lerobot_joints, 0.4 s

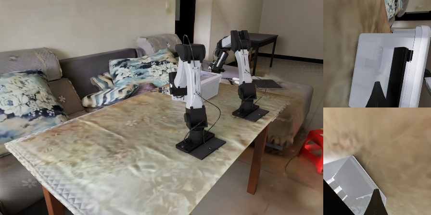R joints -39 124 103 -70 -24 -3, 366 -433 80, 24 32 -92, -54 -74 -40, 0. L joints -31 107 37 48 27 -80, 339 -64 78, 47 -81 -34, 18 -29 94, 0. Camera -533 988 553, 64 -66 -39, -71 -70 0
{"right_j1.pos": -38.6, "right_j2.pos": 123.8, "right_j3.pos": 102.5, "right_j4.pos": -69.8, "right_j5.pos": -23.7, "right_j6.pos": -2.7, "right_grip.pos": 0, "left_j1.pos": -31.1, "left_j2.pos": 106.5, "left_j3.pos": 36.5, "left_j4.pos": 47.6, "left_j5.pos": 27.1, "left_j6.pos": -80.2, "left_grip.pos": 0}

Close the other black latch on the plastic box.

{"right_j1.pos": -38.6, "right_j2.pos": 123.8, "right_j3.pos": 102.5, "right_j4.pos": -69.8, "right_j5.pos": -23.7, "right_j6.pos": -2.7, "right_grip.pos": 0, "left_j1.pos": -31.0, "left_j2.pos": 105.8, "left_j3.pos": 36.5, "left_j4.pos": 48.2, "left_j5.pos": 27.6, "left_j6.pos": -80.2, "left_grip.pos": 0}
